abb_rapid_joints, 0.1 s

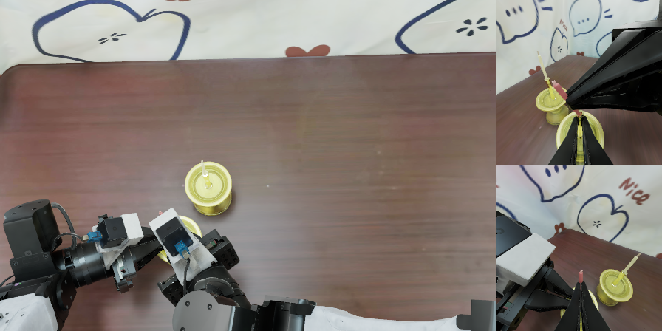R joints 76 79 29 25 43 17, 197 85 153, 82 48 -30, 51 -86 0, 3. L joints 8 70 12 2 77 53, 195 91 103, 26 -95 -19, -96 -27 2, 9. Camera 44 -10 825, 32 -3 -95, -9 -100 0
T_ROB_R: MoveAbsJ [75.9,79.2,29.2,25.3,42.8,17.1], vmax, fine, tool0;
T_ROB_R: g_MoveTo 3.0;
T_ROB_L: MoveAbsJ [7.9,69.7,12.0,2.2,76.8,53.5], vmax, fine, tool0;
T_ROB_L: g_MoveTo 8.6;

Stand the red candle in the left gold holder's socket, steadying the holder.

T_ROB_R: MoveAbsJ [78.3,88.9,20.4,57.9,48.1,7.1], vmax, fine, tool0;
T_ROB_R: g_MoveTo 0.0;
T_ROB_L: MoveAbsJ [7.9,69.7,12.0,2.2,76.8,53.4], vmax, fine, tool0;
T_ROB_L: g_MoveTo 2.2;
